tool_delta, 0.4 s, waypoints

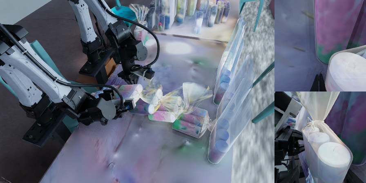R -104 552 449, 54 44 72, 16 78 -60, 69. L -59 583 537, 13 93 -33, -51 -23 -83, 0. Camera 606, -6 75 66, 100 8 0

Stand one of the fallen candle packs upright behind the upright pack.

R500481494503501500499 L509511495495502501500
